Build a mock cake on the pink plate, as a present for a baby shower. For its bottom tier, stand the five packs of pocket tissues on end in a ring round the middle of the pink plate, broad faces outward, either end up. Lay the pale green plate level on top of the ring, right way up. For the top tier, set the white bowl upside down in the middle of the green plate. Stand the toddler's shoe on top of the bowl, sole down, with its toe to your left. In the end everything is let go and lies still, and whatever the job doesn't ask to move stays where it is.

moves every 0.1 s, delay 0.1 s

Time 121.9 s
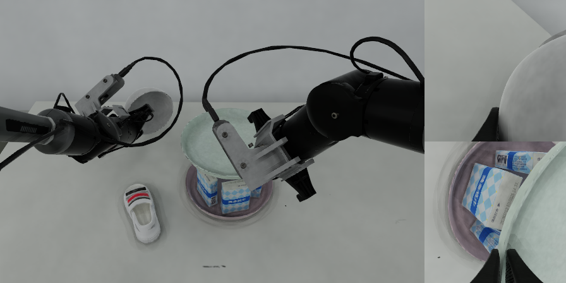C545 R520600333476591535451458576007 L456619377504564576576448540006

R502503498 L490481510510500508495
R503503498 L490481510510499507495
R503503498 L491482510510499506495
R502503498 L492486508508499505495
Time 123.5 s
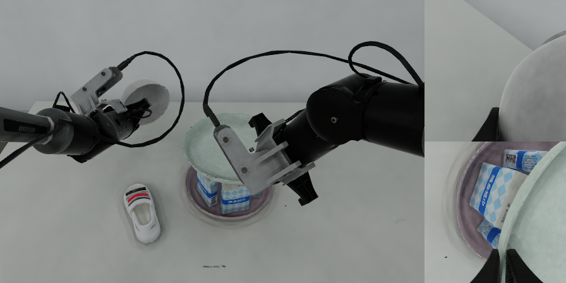C545 R521602331478591534451460577007 L454614380500557582579450535006

R498519504504500501494
R497519504504500501494
R497514504
R497511504
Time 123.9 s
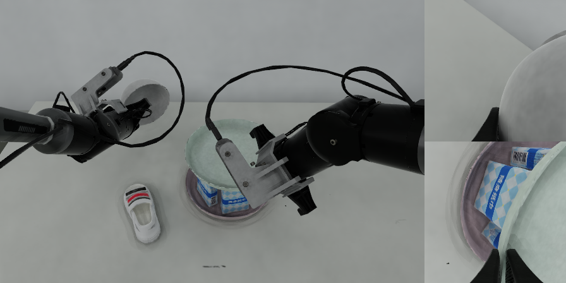C545 R521607331477590537451456575007 L454614380500557582579450535006

R497507504
R497505503
R498505503
R498505503
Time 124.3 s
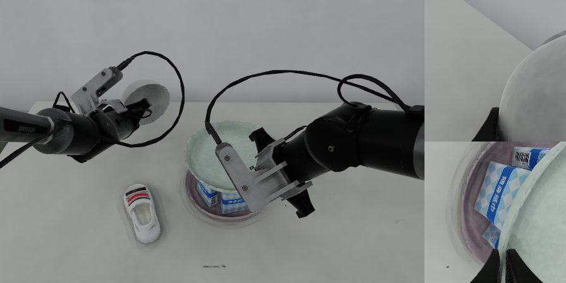C545 R521608332477590537451456575007 L454614380500557582579450535006

R498505503 L502499500501501501495
R498504502 L503497500501502502495
R499503501 L508490500503506507495
R500502501 L514484499505509511495
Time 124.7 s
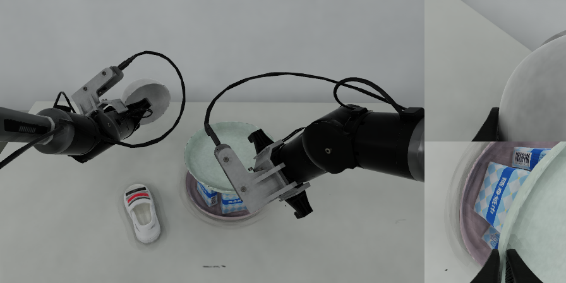C545 R521609332477590538451456575007 L454613380500557582580451534006

R500503501 L519478498507512515495
R500503500 L522474497508514517495
R500503500 L522473496509514519495
R500503500 L522472496509514519495
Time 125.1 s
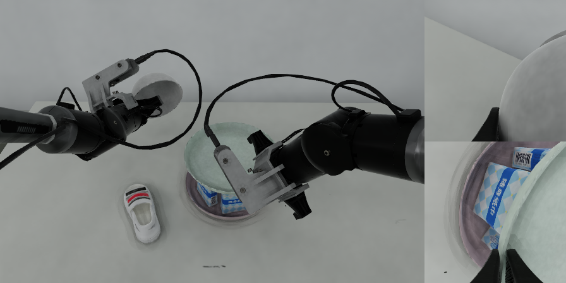C545 R521610332477590538451455575007 L461605379504550586591463517006

R500502500500500500540 L522472495510513520495
R501502500499500500540 L522472495510513519495
R501502499499500500533 L521472494511513520495
R501502498499500499513 L521472493511512519495
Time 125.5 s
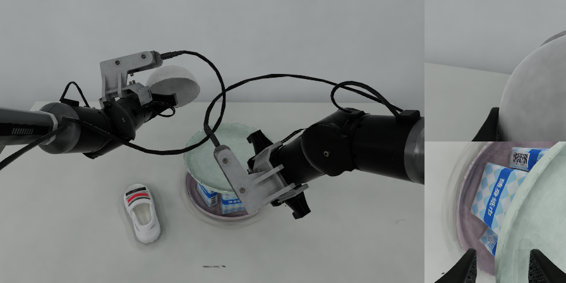C545 R520610333476589539451455575047 L469596378509542590598481499006

R501500497 L521473493512512520495
R502497496 L522474492512511519495
R506488492 L522481492512511519495
R509479488 L522487492513510519495
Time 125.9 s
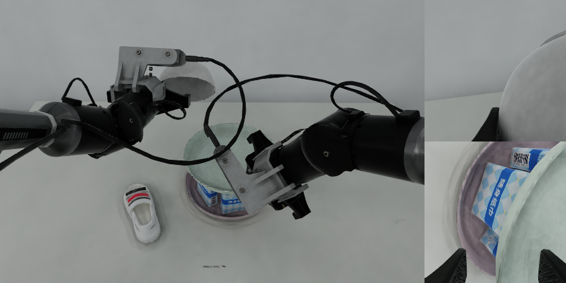C545 R521609332477590538451455575049 L476588375515534593599503483006

R517473481499502500500 L521493492513509519495
R524473477499503500500 L521497492513509517495
R522481480499503500500 L516499495510507513495
R527487480499505499500 L515501495509506511495
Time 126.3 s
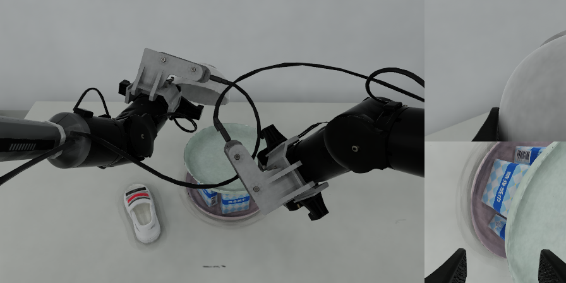C545 R525601326477589539452455575049 L482585372520525595594524474006

R532490478499506499500 L516503494508506510495
R538490475499507499500 L518504493509507510495
R529494482498505499500 L514504496507506508495
R529495482498505499500 L516503494508506508495
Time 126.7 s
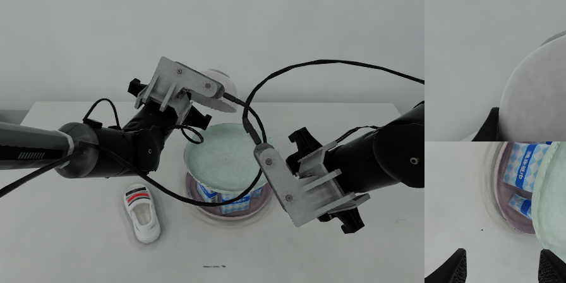C545 R535596319478589540456454578049 L487585370525519595588536470006

R532495479498506499500 L519503491509507509495
R532496478498506499500 L520503490509508509495
R524498482498504499500 L523503488511509510495
R516501488497503499500 L524503487511509509495
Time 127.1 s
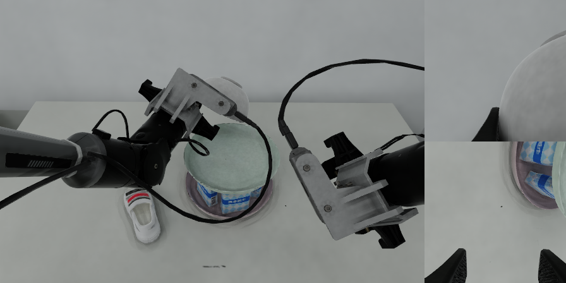C545 R544593313481589542461454579049 L493585367531514594581547466006

R511503492497502499500 L522502487510509508495
R507505495497501499500 L519502488509507506495
R505505496497501499500 L515502490507506505495
R503505497497501499500 L512503492506505503495
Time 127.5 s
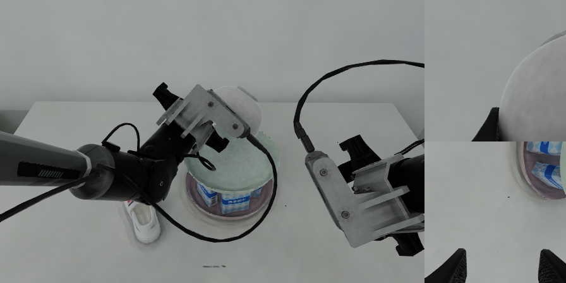C545 R546593312481589543461453580049 L499584362539508592573557463006

R502505498497501499500 L510503494505504502495
R502506498497501499500 L509504495504503502495
R502506498497501499500 L509504495504503502495
R502505498 L508504495504503502495
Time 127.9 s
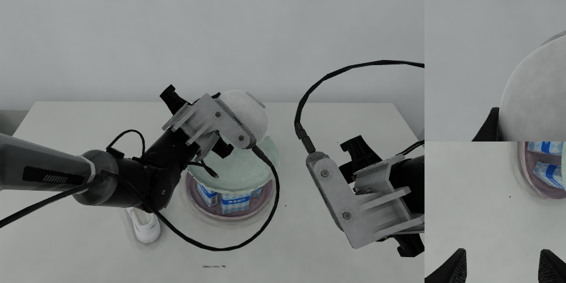C545 R546593311482589542461454580049 L502584360543505590569562463006

R501505499 L508504495504503501495
R501504500 L505504497502502500495
R501503500 L503504499
R500502500 L502504501
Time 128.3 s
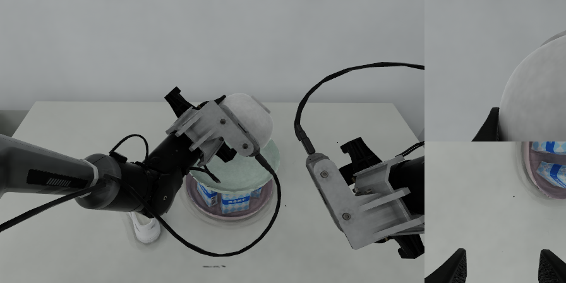C545 R547594311482589541461455581049 L504584359546504589567564463006

L501503501
L501504501
L501503501
hold
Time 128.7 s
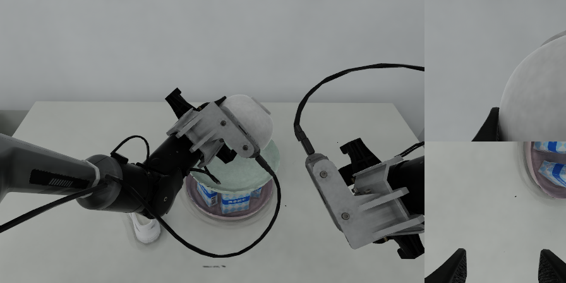C545 R547594311483590541462456581049 L504585359546504589567564463006

hold
hold
hold
hold
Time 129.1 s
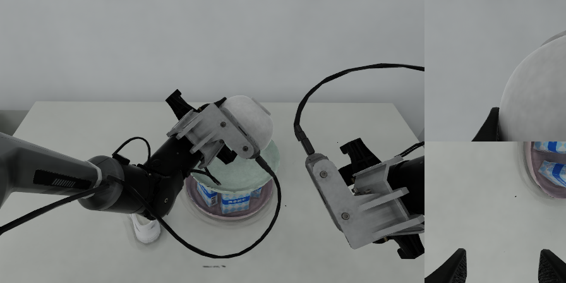C545 R547594311483590541462456581049 L504585359546504589568563463006

hold
L500501501
L499502502
L498508505
L496513508
L495515509
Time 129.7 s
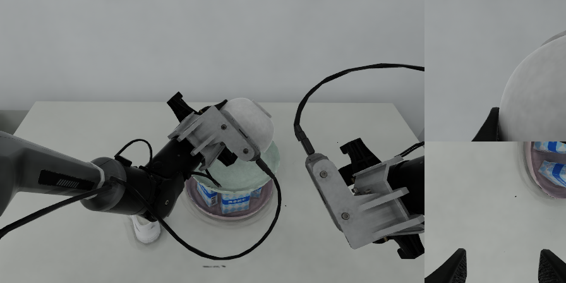C545 R547594311483590541462456581049 L505588359547504588567563461006

L495513508
L496507506
L496502505
L497498504
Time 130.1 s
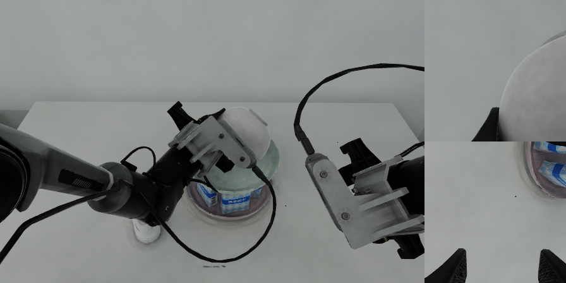C545 R547594311483590541462456581049 L504593360546505588567563461006

L496497504
L496497504
L496497504
L496497503
L496497503
L497498503
L498499502
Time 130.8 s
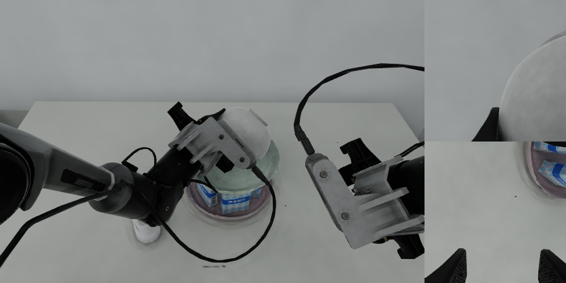C545 R547594311483590541462456581049 L503593361546504589567563462006

L499501501
L500503500
L500504500
L500503500
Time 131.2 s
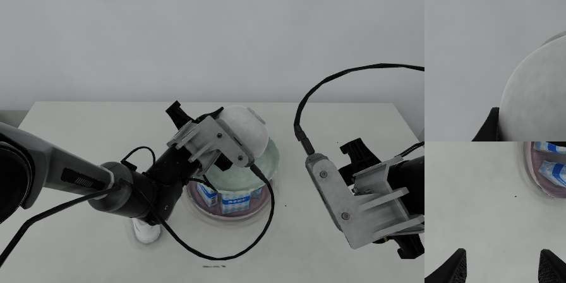C545 R547594311483590541462456581049 L503593361546503589568563463006

L500502500500500500515
L500501500500500500515
L500501500500500500510
L500503500
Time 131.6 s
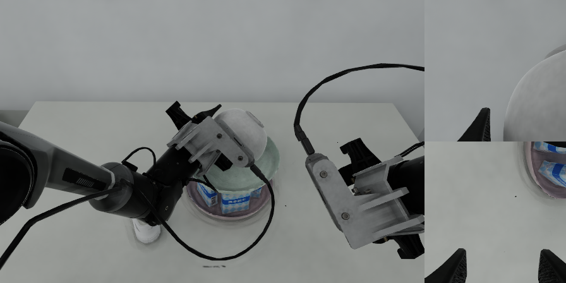C545 R547594311483590541462456581049 L503593362546503589568563463019

L501503500499501501500
L501503500498501501500
L501503500494504502507
L502505500490506503507
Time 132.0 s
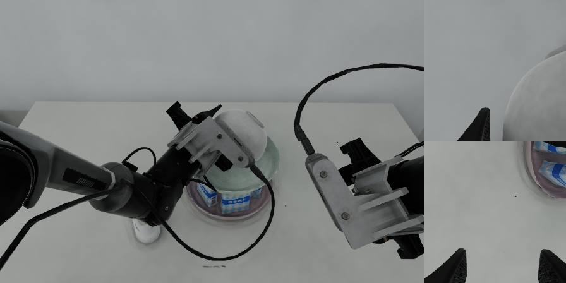C545 R547594311483590541462456581049 L503594361547504588567563461022

L502505501487508504509
L502502500486509504507
L502502500485509505510
L502503499485509505507
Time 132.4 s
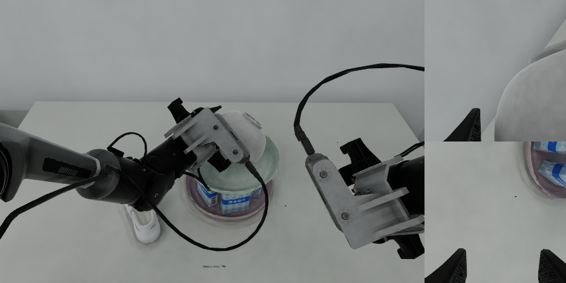C545 R547594311483590541462456581049 L504596361555519581560558445035

L501504499484509505509
L500505498484509505506
L499505498484508505509
L497505498485506505506
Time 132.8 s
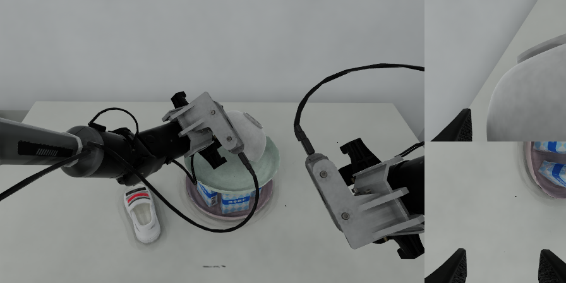C545 R547594311483590541462456581049 L505598361563535570550550430045

L495505499486505505508
L493505499487504505506
L491505500487503505508
L489506501487502505506
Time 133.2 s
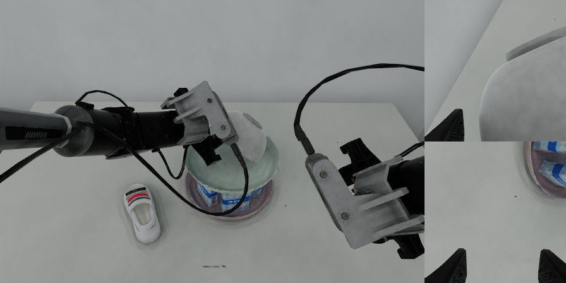C545 R547594311483590541462456581049 L505599360567547557540542419055

L485507500489500505505
L482508498492498504500
L479509497495495503500
L477506497498494502500
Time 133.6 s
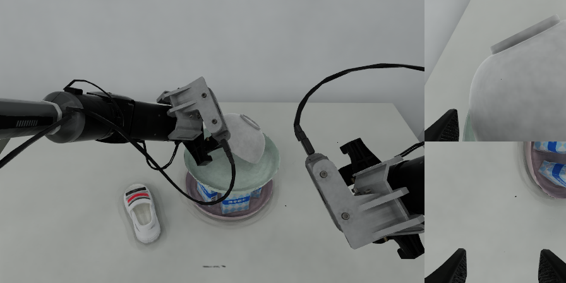C545 R547594311483590541462456581049 L503601357569554548533535412060

L475506497499493501500
L475507496500493501500
L475508497501492501500
L476508497501492501500
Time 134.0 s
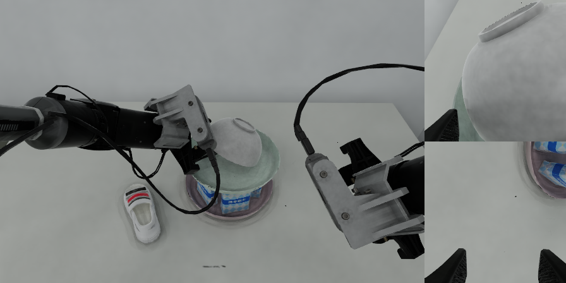C545 R547594311483590541462456581049 L497602352569555547533534412060

L476506497500492501500
L476504497500493501500
L474497496500493501500
L473491495500493501500
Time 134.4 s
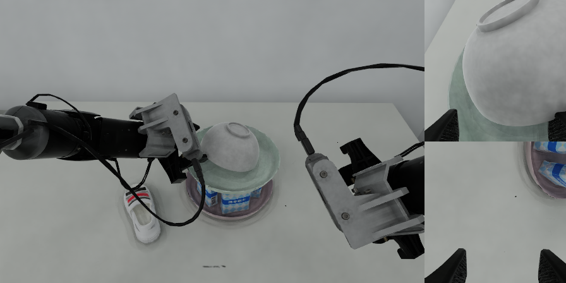C545 R547594311483590541462456581049 L492602349569555548534535413060

L473486494499494501500
L473485494498494501500
L478491496498494501500
L483497499498493501500
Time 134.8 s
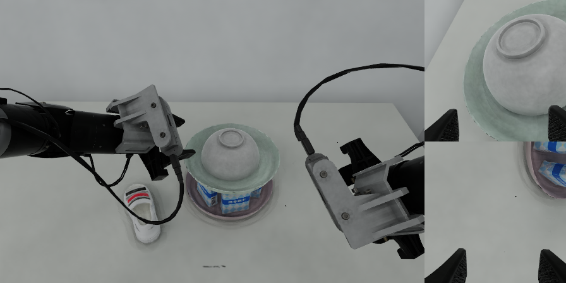C545 R547594311483590541462456581049 L486595346569554548533536413060

L488504503498492501500
L490507506497492500500
L491508507498492500500
L491508507498492500500
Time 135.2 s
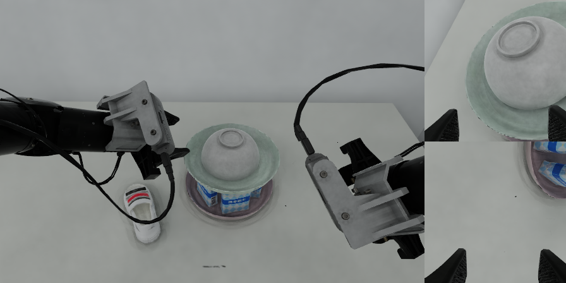C545 R547594311483590541462456581049 L485594345569554548533536413060

L492508508498492501500
L492508508498492501500
L491507508499492501500
L493506507499494501500
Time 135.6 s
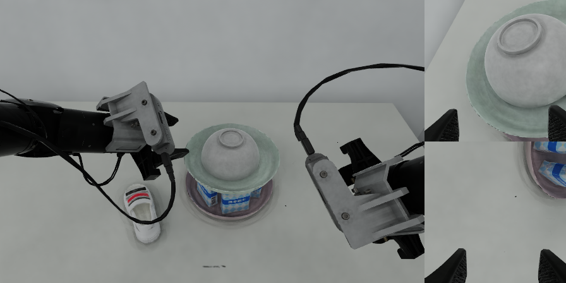C545 R547594311483590541462456581049 L484595346567554550536535414060

L496504504499497501500
L498502502
hold
hold
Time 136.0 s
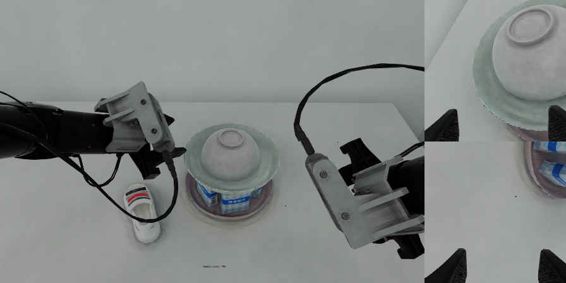C545 R547594311483590541462456581049 L483595346566555552539535415060

R496500501500500502500 L498499502501499500500
R492499503500500504500 L496497504502497500500
R478497507501501509500 L488490509503493499500
R464495511502501514500 L481485513505490499500
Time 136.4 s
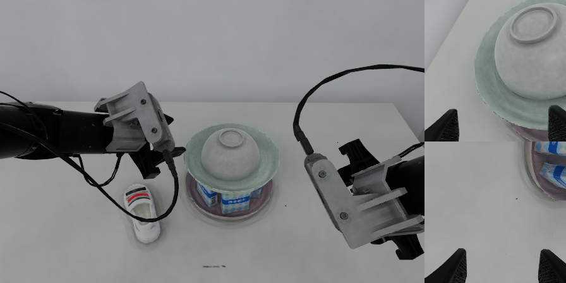C545 R545595311481590539463456582049 L482595348564555554541535416060

R465493512502501514500 L482484511505490499500
R462490513502502515507 L479482511506489499500
R458489513502503517507 L476480510506488499500
R456487513502504518500 L475480511506487499500
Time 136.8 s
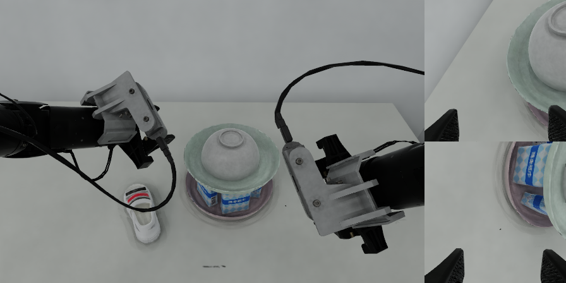C545 R533595314469587539471452583055 L475591352557551564552539424060

R455486514501505520500 L471479510506486499500
R454485514501506520500 L469479509506485499500
R457484513501506519500 L470480507506486499500
R457483513501508520507 L468480505505485499500
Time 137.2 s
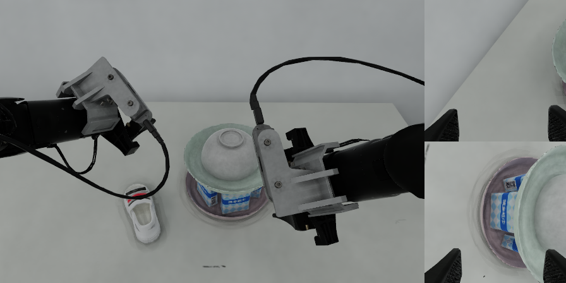C545 R520594317456581539483450585056 L465585355545547576565542436060

R456481514501509521507 L466480504505484499500
R461481513501508519500 L470482503504487499500
R461480514501509520500 L467483500504486500500
R460480514500511521500 L464482498503485499500
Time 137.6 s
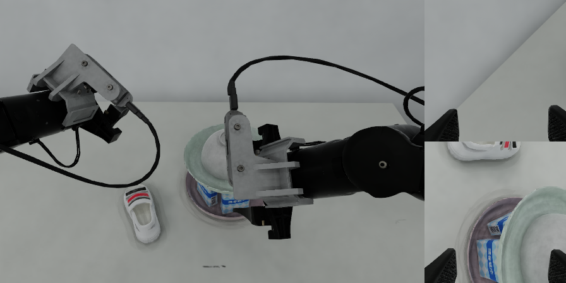C545 R507594319447574540498451587062 L454581357530544585576542451060

R466479513501510519500 L470485497503488500500
R467479513500511519508 L469486495502487499500
R466479514499512520508 L466486492502486499500
R471478513500511518500 L472488493502488500500
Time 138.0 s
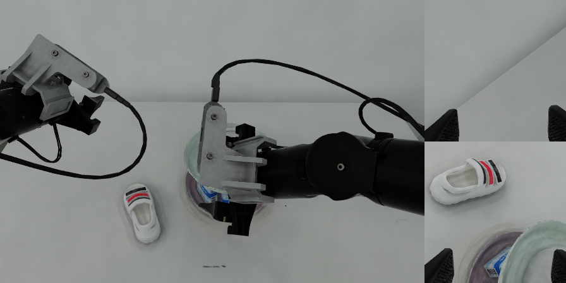C545 R496594322440567543514456589069 L442577355515543589585541466060

R472479512500512518500 L470489490501487500500
R471480513500514518500 L468490487500486499500
R476480512500512515500 L473492488500489499500
R477481511500513515507 L473493486500489499500
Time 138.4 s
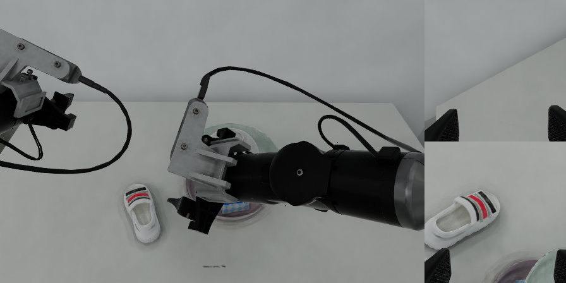C545 R486596324436561547531464588070 L430575351499544590591538482060

R476482511499515516507 L471494482499488498500
R481480511500513515500 L477495485500490499500
R481482509499514515500 L476497481499489497500
R480484508498516515500 L475499478497488496500
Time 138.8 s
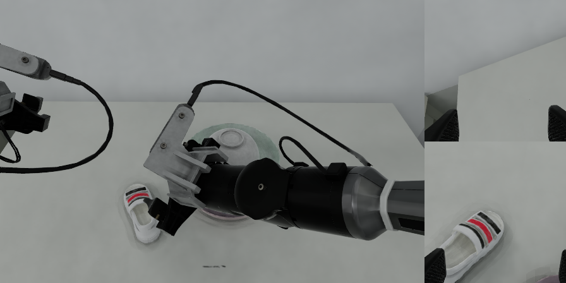C545 R479599325437558552545473585076 L421574345487546588594534496060

R485483509499514513500 L480500481498491497500
R486486507499515513507 L481502478496491497500
R486488505499516513507 L481504474495491496500
R489485506500514511500 L486503479496493497500
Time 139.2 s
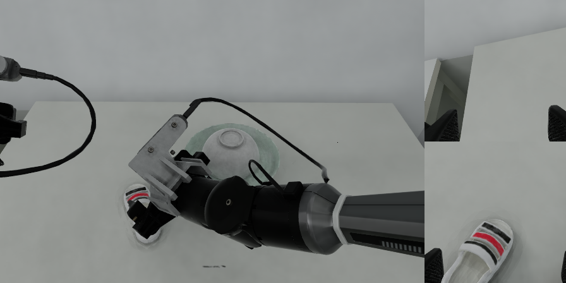C545 R474605326442556559562484577082 L414575335477553581596525511060

R490488503499515511500 L488505477496493496500
R489492502499517511500 L489507473496492494500
R492487502501514509500 L491505479497494496500
R494490499500514509507 L495506480496495495500
